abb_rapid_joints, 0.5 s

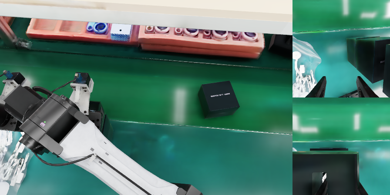R joints 61 124 137 -90 24 58, 278 121 234, 46 -2 -89, -1 -100 1, 40. L joints 26 90 82 -79 23 29, 282 298 183, 22 -32 -92, -9 -95 31, 51. Camera 85 -41 769, 45 4 -89, 9 -100 0
T_ROB_R: MoveAbsJ [60.8,123.6,137.3,-90.4,24.2,58.1], vmax, fine, tool0;
T_ROB_R: g_MoveTo 39.5;
T_ROB_L: MoveAbsJ [26.5,89.8,82.4,-79.4,22.8,28.7], vmax, fine, tool0;
T_ROB_L: g_MoveTo 50.7;

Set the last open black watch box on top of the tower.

T_ROB_R: MoveAbsJ [60.6,120.4,126.8,-83.2,23.9,58.6], vmax, fine, tool0;
T_ROB_R: g_MoveTo 35.3;
T_ROB_L: g_MoveTo 51.1;
